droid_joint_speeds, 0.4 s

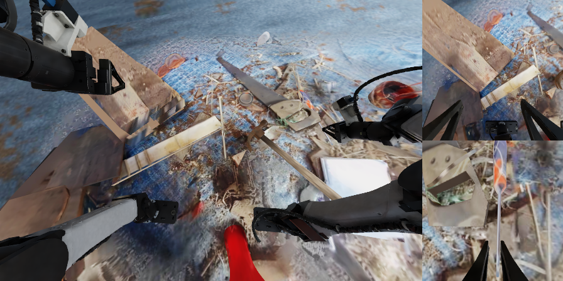R joints -42 107 67 -36 -28 -60, 333 -423 39, 47 21 -86, 37 -93 -2, 20. L joints 12 77 98 -82 5 11, 280 276 306, 49 2 -87, -1 -100 -2, 93. Camera 56 1 554, 37 5 -93, 6 -100 -3

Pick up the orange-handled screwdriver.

[0.04, 0.06, -0.03, 0.11, 0.02, 0.04, 0.78, 0.00, 0.00, 0.00, 0.00, 0.00, 0.00, 0.00]
